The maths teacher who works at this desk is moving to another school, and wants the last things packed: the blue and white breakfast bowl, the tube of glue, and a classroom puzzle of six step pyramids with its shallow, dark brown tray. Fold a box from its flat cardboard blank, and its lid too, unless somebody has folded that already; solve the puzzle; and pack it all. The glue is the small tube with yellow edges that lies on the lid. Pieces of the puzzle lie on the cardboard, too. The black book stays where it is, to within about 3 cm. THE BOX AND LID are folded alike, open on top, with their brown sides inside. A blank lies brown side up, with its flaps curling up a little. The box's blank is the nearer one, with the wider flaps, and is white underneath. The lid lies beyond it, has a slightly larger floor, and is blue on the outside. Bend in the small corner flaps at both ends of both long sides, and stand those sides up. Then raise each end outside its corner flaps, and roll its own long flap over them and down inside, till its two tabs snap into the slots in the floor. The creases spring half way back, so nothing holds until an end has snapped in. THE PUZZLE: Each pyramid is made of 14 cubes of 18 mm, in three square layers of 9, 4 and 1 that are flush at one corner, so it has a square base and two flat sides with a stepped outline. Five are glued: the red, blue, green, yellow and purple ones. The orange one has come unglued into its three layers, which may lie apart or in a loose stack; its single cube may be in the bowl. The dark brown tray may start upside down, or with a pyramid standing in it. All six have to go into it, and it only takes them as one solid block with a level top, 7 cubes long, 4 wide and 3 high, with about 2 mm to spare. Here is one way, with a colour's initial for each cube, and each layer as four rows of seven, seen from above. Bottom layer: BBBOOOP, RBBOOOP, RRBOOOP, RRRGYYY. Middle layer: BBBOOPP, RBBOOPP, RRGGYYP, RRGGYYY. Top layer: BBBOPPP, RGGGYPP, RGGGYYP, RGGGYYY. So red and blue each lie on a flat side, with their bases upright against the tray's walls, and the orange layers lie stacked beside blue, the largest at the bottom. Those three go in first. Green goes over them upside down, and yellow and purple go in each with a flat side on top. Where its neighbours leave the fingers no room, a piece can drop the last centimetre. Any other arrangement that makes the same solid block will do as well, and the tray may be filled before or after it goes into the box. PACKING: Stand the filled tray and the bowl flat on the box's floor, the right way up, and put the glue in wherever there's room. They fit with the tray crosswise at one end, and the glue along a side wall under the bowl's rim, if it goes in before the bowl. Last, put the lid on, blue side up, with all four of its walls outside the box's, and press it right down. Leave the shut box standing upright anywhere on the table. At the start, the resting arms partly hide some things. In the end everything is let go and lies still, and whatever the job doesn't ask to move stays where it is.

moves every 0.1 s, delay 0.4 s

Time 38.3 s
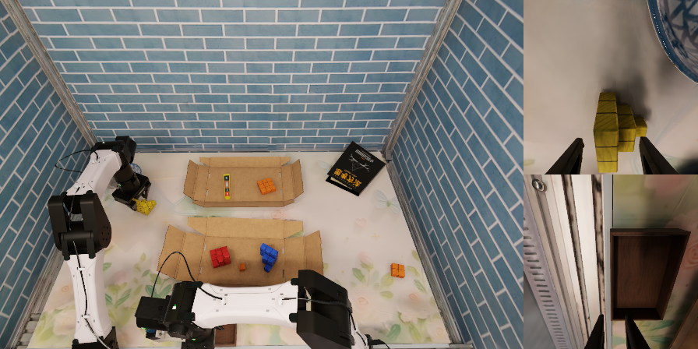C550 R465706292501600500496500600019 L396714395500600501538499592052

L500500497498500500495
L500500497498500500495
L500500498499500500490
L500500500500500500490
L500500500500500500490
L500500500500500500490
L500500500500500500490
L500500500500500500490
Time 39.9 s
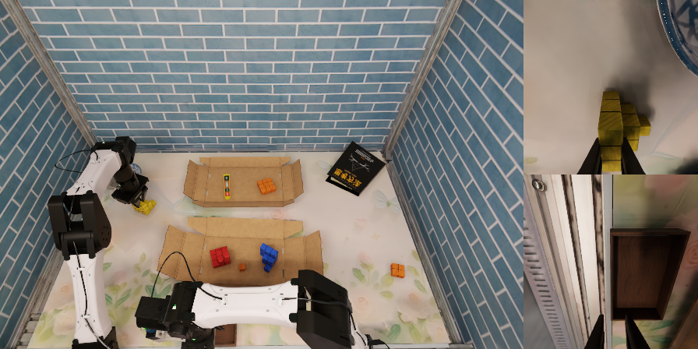C550 R465706292501600500496500600019 L396714394500600500538500592017

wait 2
R501478499 L498479501
R502457499501499501500 L497459502500500502500
R517453507501505500500 L497433503506500502500
R535461515500511498500 L498426499510500502500
R556479524500519496500 L507445481505503501500
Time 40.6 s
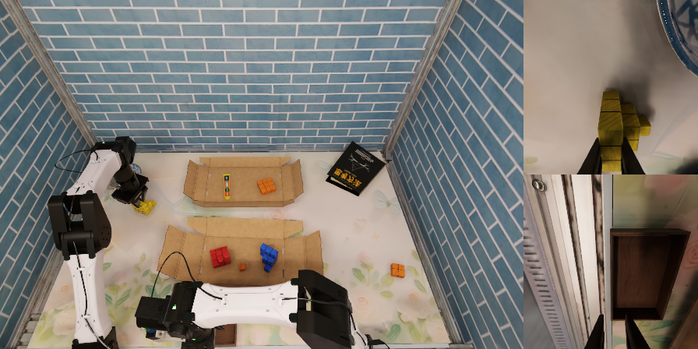C550 R466706292501600500496500600019 L396713393500600499538501592017

R565493530500524496500 L514452472504507501500
R569500530500527497500 L526466454498515501500
R567500530500528499500 L535480441491521501500
R568498529500528499500 L544494435489526501500
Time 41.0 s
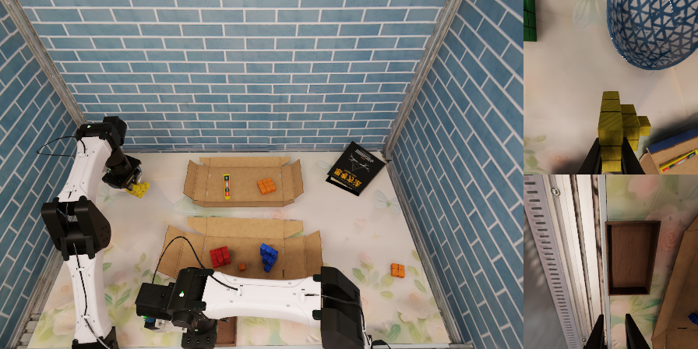C550 R472691297497600500503500600019 L395691396498599511538491592017

R570499527499527498500 L546501436490528501500
R570499526498525497500 L545503437494528501500
R569500525498524497500 L544500441498528500500
R567500525497523497500 L543500442501528500500
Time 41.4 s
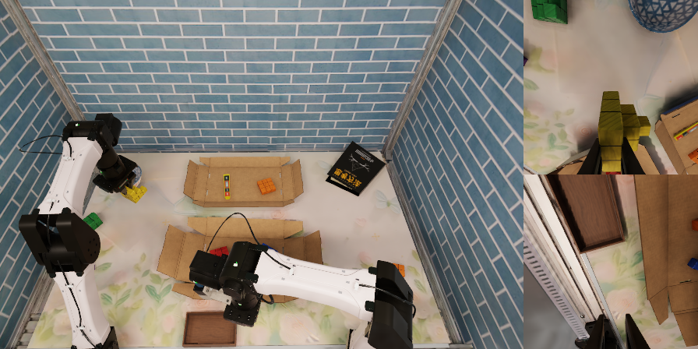C550 R496690308499600501532500595019 L404680378498600506552495585017

R567501525497522497500 L543500441502528499500
R566499525497521498500 L543502439501526499500
R565498526498520499500 L543502437500525499500
R564497528498519499500 L542503436499524500500
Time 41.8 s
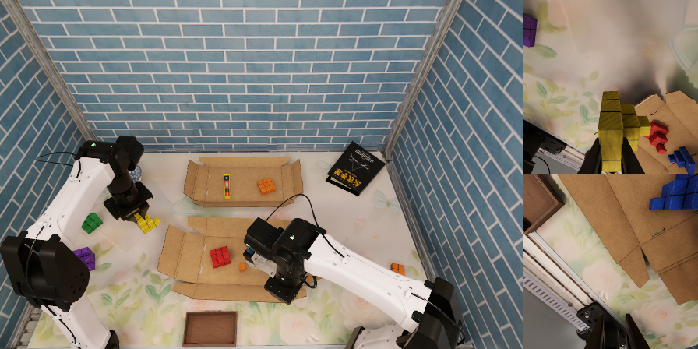C550 R519688319499600501560499580019 L418680354498600499575502566017

R563497531497518499500 L541503433498523501500
R562495533498518500500 L540503432497522501500
R563496536498518500500 L539503432497521501500
R541499523498510501500 L536509442498516500500
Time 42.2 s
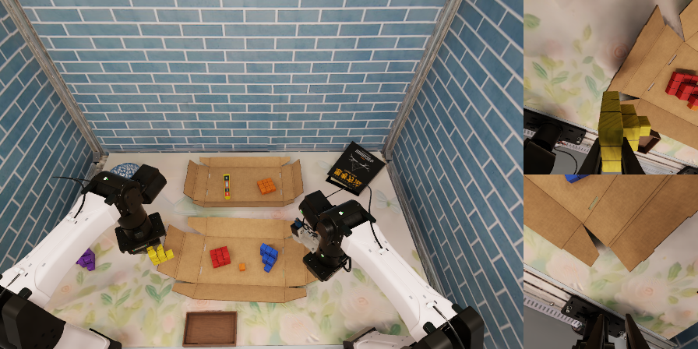C550 R542686329500600501582499557019 L432680332499600501592501539017

R518501513 L535514451499512499500
R500502505499496501500 L526528467499506499500
R497502504499497501500 L522537479499502498500
R497502504 L515546491499498497500
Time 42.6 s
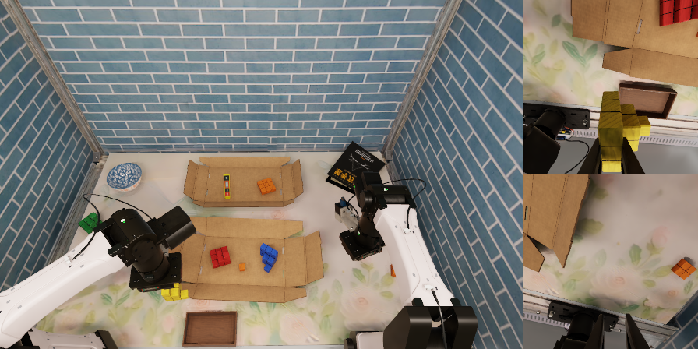C550 R564684339501600500594499533019 L446680309499600502600501508017

R497502504 L514549497500497496500
R497502504 L515534500500498495500
R497502504 L516517501500499495500
R496502504 L516503501499499495500
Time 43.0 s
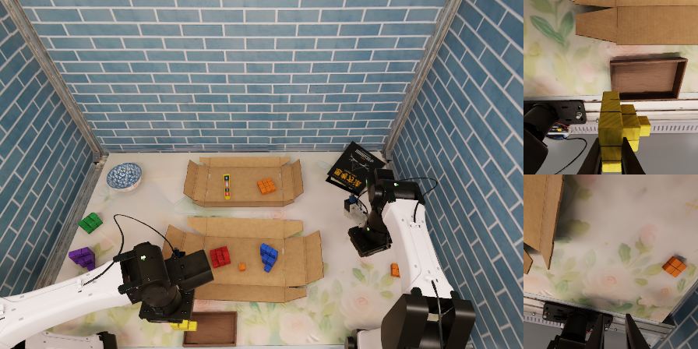C550 R564684339501600500594499535019 L450691300496600500600504500017

R495502503 L510501498498499498500
R496501502 L507501497497500499500
R497501502 L507501497
R498501502 L507501497
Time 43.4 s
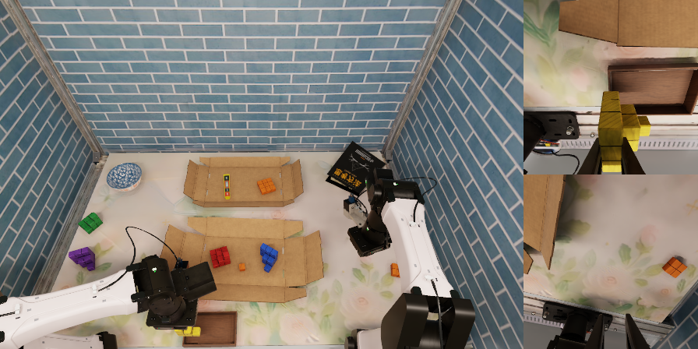C550 R564685340501600499593499536019 L450699300498600501600502501017

R498501502 L507501497
R499501502 L507501497
R499501502 L506501497
R499501501 L506501498
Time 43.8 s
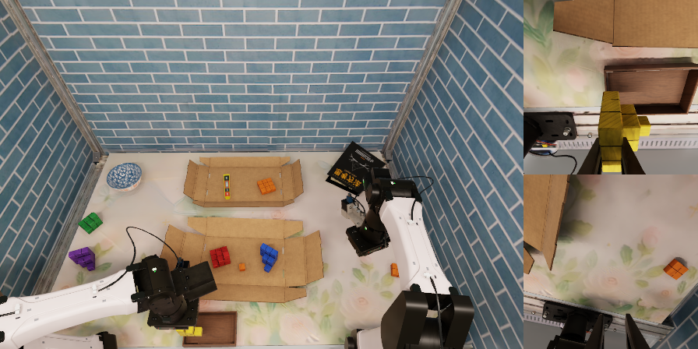C550 R563685340501600499593500537019 L451699300499600500600501501017

L506501498
L506501498
L506501497
L507501497
L507501497
L506501498
L506501498
L506501498
L507501497
L507501497
L506501497
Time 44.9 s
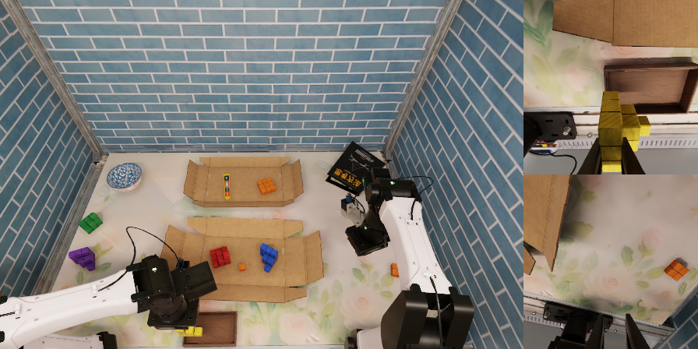C550 R563685340500600499593500537019 L451699300499600500600501501017

L506501498
L506501498
L506501498
L506501497
L506501497
L506501498
L506501499
L506501499
L504508499499499500500
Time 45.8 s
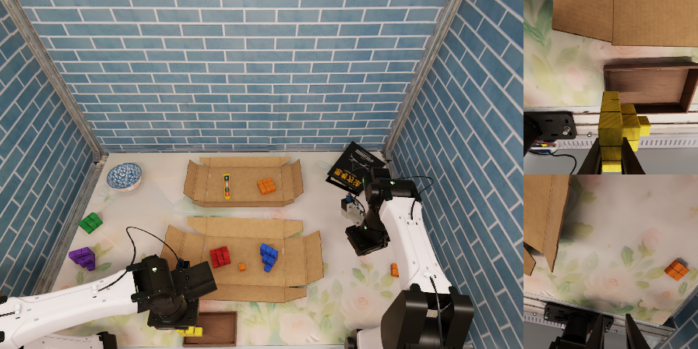C550 R563685340500600499593500537019 L451699300499600500600501501017

L502514498500499501500
L502519498
L502521497
L504520499
L505520499501498501500
L505515500
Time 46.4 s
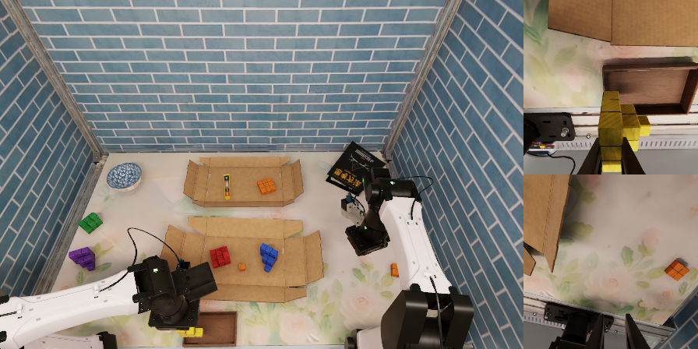C550 R563685340500600499593500537019 L451701299499600499600501501017

L505510500
L506503501501499500500
L507500500500499499500
L505500500
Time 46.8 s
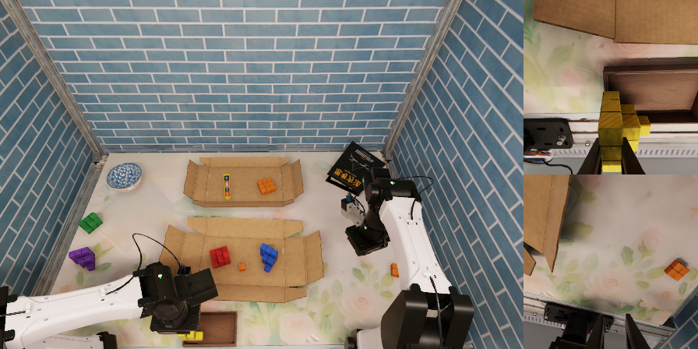C550 R563685340500600499593500537019 L451706299498600499600502501017

L505500500
L505500500
L505500500
L505500500
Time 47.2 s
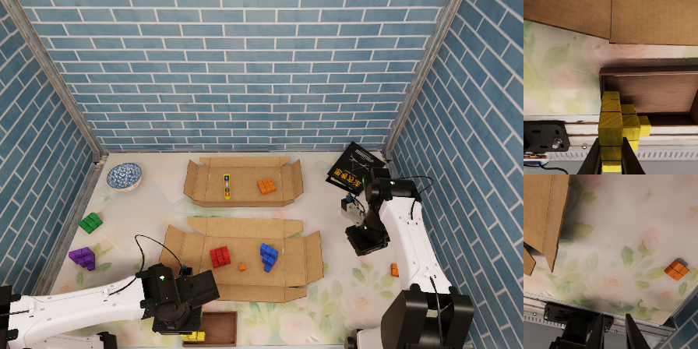C550 R563685340500600499593500537019 L452706299499600500600501502017

L505500500
L505500500
L503500500
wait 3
L500505501500500501500
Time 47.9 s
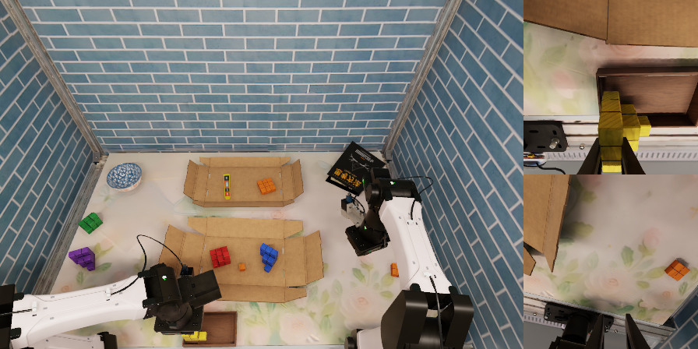C550 R563685340500600499593500537019 L453706299499600500600501502017

L499510502501499502500
L499513502
L497515501
L495516500
L494516500
L493510498
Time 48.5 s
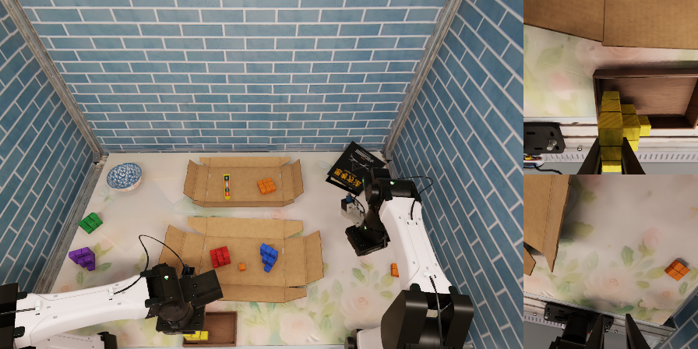C550 R563685340500600499593500537019 L454707299500600500600500503017

L492505496501500500500
L490503494
L487502493501500501500
L489502495
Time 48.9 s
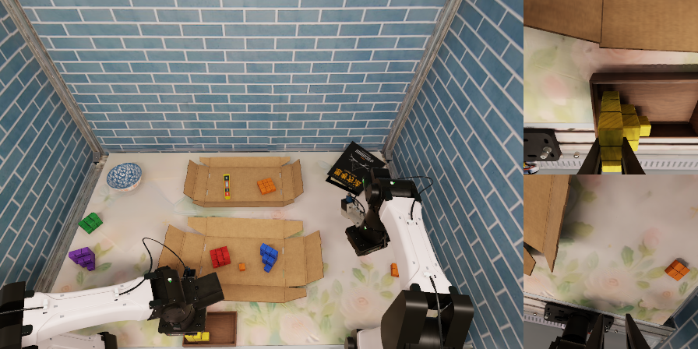C550 R563685340500600499593500537019 L454711299499600500600501503017

L490503497
L491503498500500503500
L491503498500500503500
L492505499
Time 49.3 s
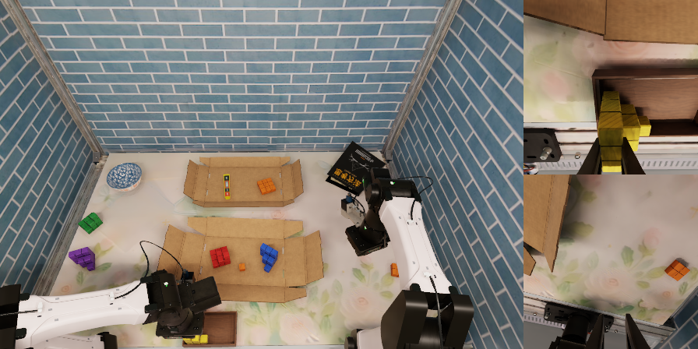C550 R563685340500600499593500537019 L453711298501600501600499503017

L494507500501500502500
L494507500
L494507500
L494505498500501502500
L494505497499501502500
L494504497
L494505497
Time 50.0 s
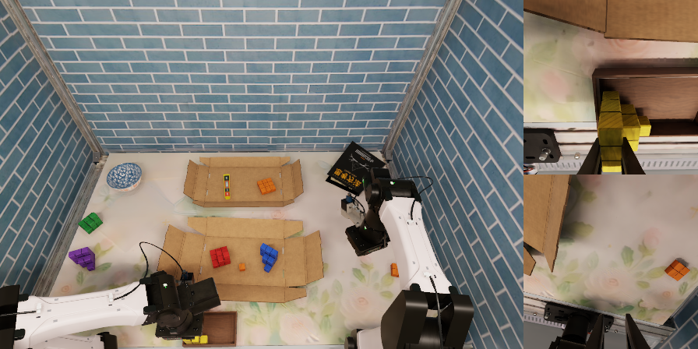C550 R563685340500600499593500537019 L453711298501600501600499503017

L494504497
L494504497
L494504497
L494505497
L494505497
L494504497
L495503498
L495503498
L495503498
L495503498
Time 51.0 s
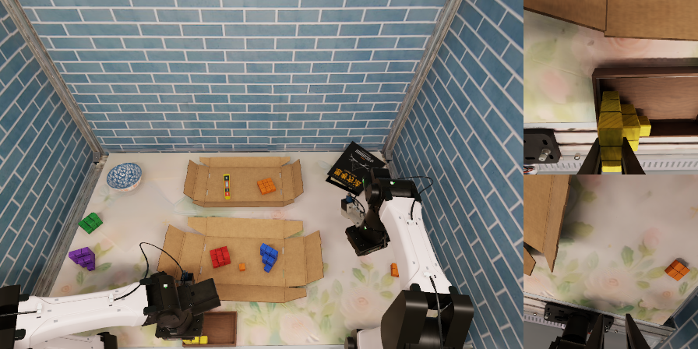C550 R563685340500600499593500537019 L453712297501600501600499503017

L495503498
L496503498
L497502499
L498501499
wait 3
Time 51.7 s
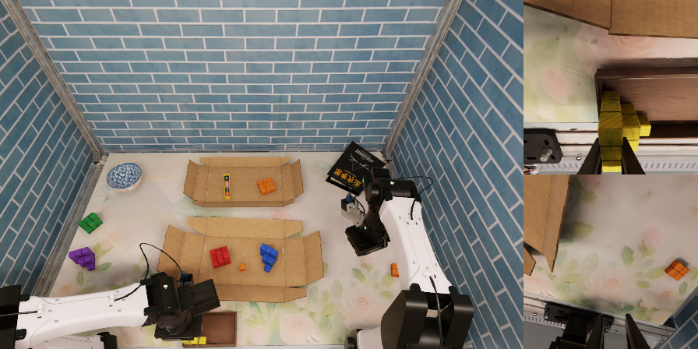C550 R563685340500600499593500537019 L452712297500600500600500503017

hold
L499500499499501500514
L499500500499501500508
hold
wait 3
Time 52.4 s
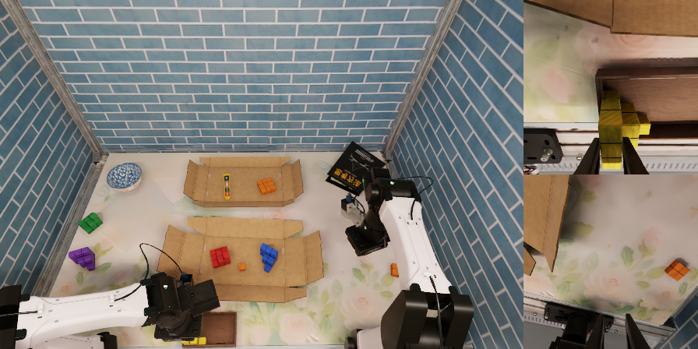C550 R563685340500600499593500537019 L452712297500600500600500503028

hold
hold
hold
hold
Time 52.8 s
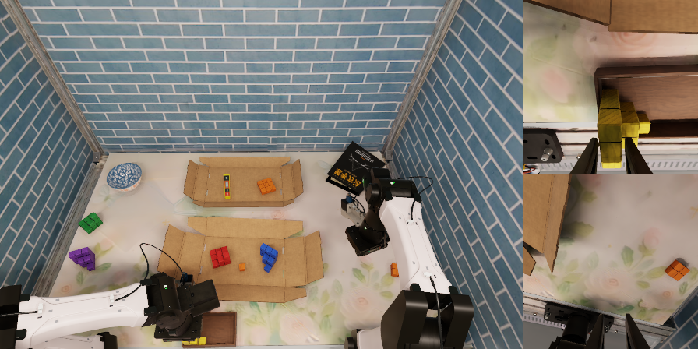C550 R563685340500600499593500537019 L452712297500600499600500502026

hold
L500480500
L501460500501499500500
L502443500
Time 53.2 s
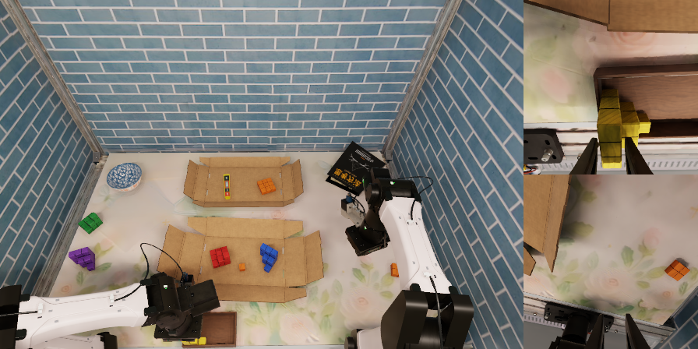C550 R563685340500600499593500537019 L452712297500600499600500501026

L501437500
L492443499501500502500
L487447499500501505500
L473457508500507505500
L461466518500512504500
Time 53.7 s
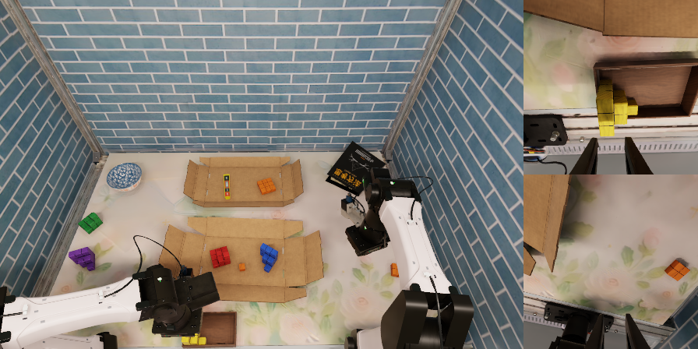C550 R563685340500600499593500537019 L454698298503600501600497501026

L441485527499520505506
L431496529497529505506
L430502533498536503507
L434504534498542502500
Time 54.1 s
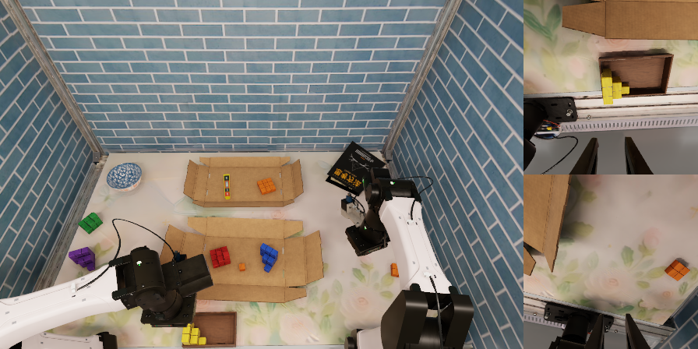C550 R563685340500600499593500537019 L449684300502600500600498500026

L439500544501546500505
L442496552503548499500
L439497556504549499506
L437496560506550498500
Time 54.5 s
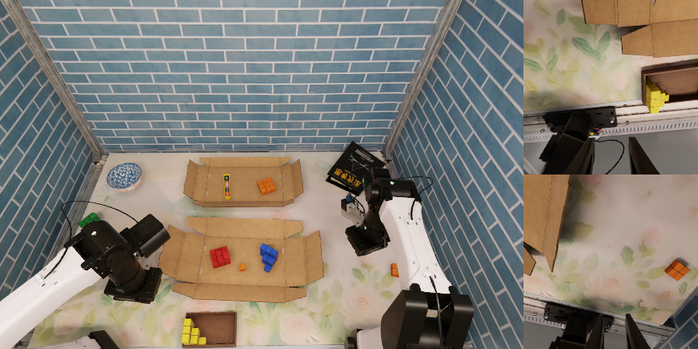C550 R563685340500600499593500537019 L429683310499600498599500488033

L435498557506549499506
L436498556506548500500
L436498556506547500505
L434498555506545501500
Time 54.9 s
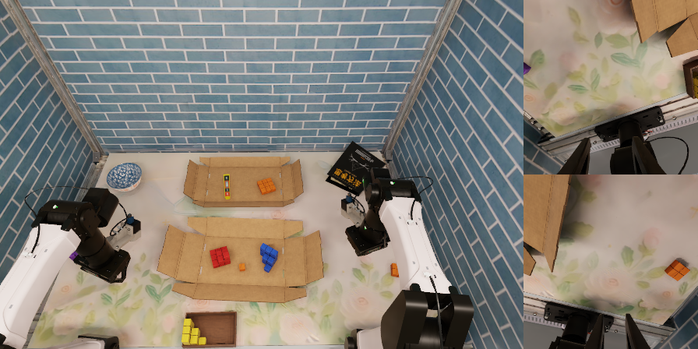C550 R563685340500600499593500537019 L404684325500600495589498454041

L436502552505542501506
L440506548505539501500
L462523531502529500500
L480538516501521499500
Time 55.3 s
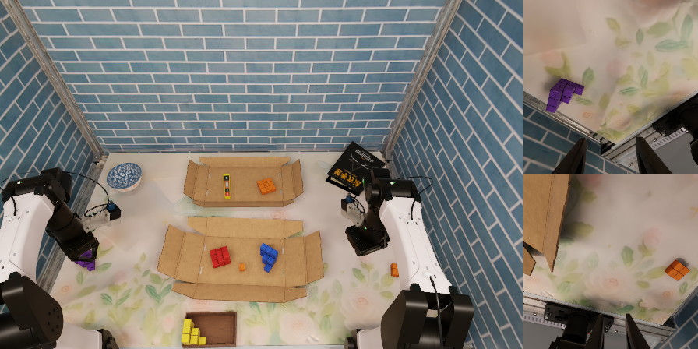C550 R563685340500600499593500537019 L385684338500600496569497427046

L495531507500513500500
L497518507502508500500
L496502513505504502500
L498496511505502502500
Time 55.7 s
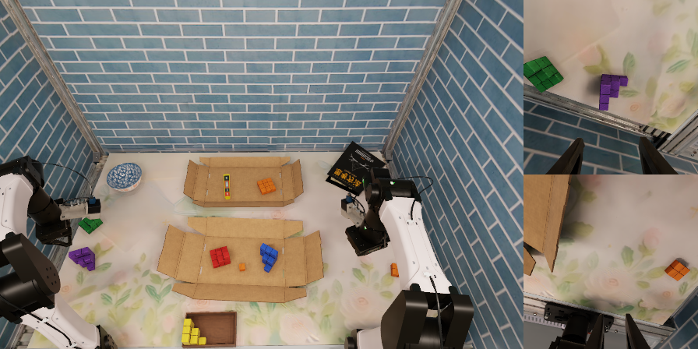C550 R563685340500600499593500537019 L367690349501600496541496409051

L500496509504501501500
L500496508504501501500
L500496508504501501500
L500496508504501501500
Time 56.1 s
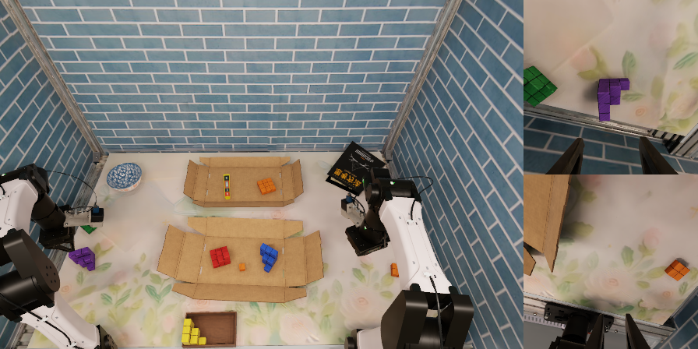C550 R563685340500600499593500537019 L367694349501600496536496407051

L500496508504501501500
L500496507503501501500
L500496506503500501500
L500496506503500501500
L500496506
L500496506
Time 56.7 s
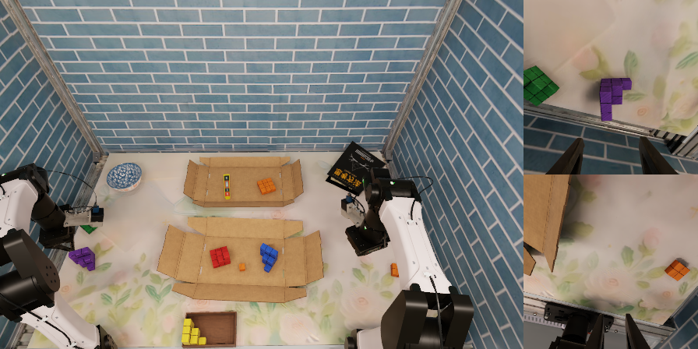C550 R563685340500600499593500537019 L367694349500600497535497406051

L500496505
L500496505
L500496505
L500496504
L500496504
L500496504
L500496504
L500496504
L500496504
L500496503
L501497503
L501497502
L501498502
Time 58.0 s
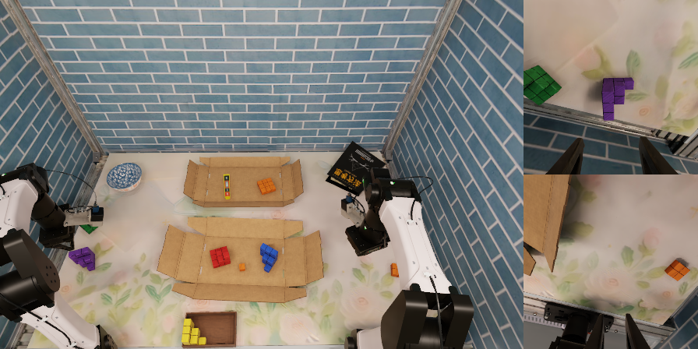C550 R563685340500600499593500537019 L366694350500600498535498406051

L501498502
L501498502
L503516499499500499500
L505534496498500499500
L506543496
L506541499
L502533505
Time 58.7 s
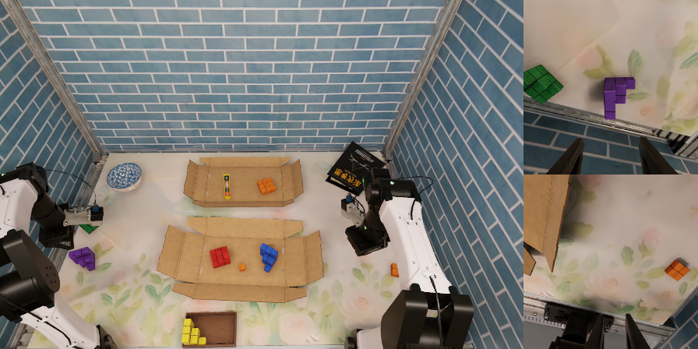C550 R563685340500600499593500537019 L366694350499600499535499406051

L501532505
L500531503
L501530501
L501524501
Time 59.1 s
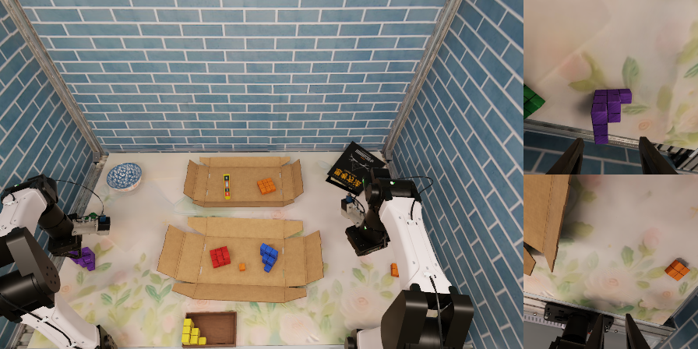C550 R563685340500600499593500537019 L368706349500600496534497406051

L501518500498498499500
L500509503499499499500
L499504504500499499500
L500504503
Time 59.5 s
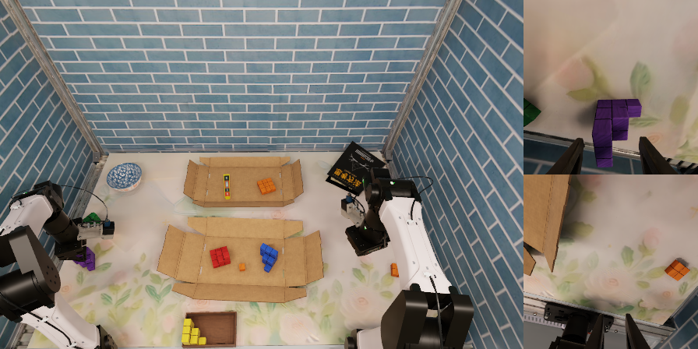C550 R563685340500600499593500537019 L368712349499600499534499406051

L500504503
L500505502
L501505501
L501506501
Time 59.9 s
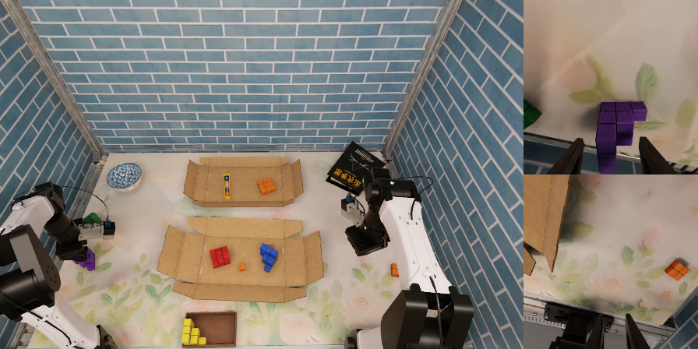C550 R563685340500600499593500537019 L367712350498600500535500406051

L501506501
L501506501
L501506501
L501506501
L501505501
L501503501
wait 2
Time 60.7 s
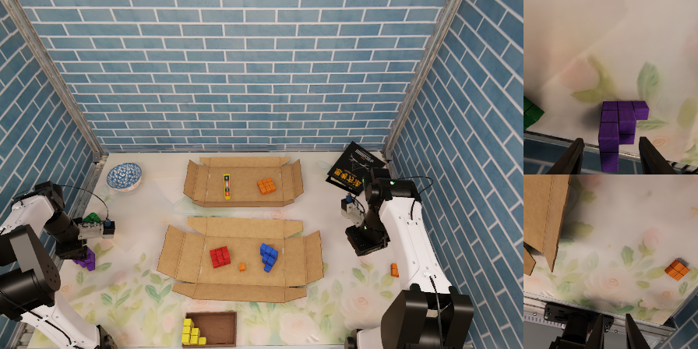C550 R563685340500600499593500537019 L367712351498600500535500406051

hold
hold
L501501499500500499495
L501501499500500500495
